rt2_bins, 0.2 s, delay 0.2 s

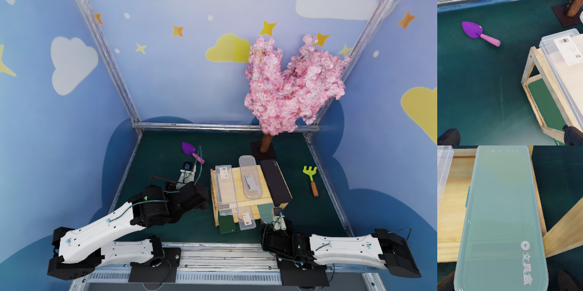R 145 -204 37, 78 7 -62, 10 -99 2, 90. L 177 149 302, 73 -12 -68, -18 -98 -1, 91. Camera -123 57 899, 64 -1 -77, 1 -100 2

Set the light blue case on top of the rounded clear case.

0 128 127 128 127 128 128 14 128 128 128 128 128 128 1
